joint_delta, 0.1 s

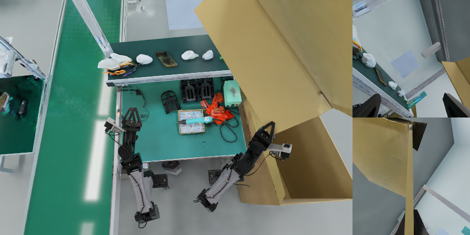R joints -50 34 56 31 -10 91, 126 -332 611, 52 -35 78, 54 -57 -62, 5. L joints 12 43 57 9 22 -70, 274 227 509, 92 -19 34, -39 -41 83, 88. Camera -116 7 1437, 34 3 -94, -7 -100 -5

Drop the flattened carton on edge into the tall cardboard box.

R333526522455416589495 L640517527468702492501
